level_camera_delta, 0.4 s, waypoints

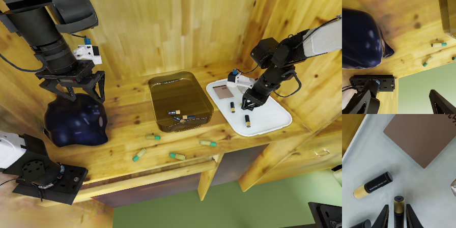R 259 418 393, -20 97 15, 64 2 77, 26. L -241 238 280, 0 100 -1, 98 0 -17, 85. Camera 439, -6 75 66, 100 7 0

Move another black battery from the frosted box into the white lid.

R470431498503512503501 L500500500500500500499
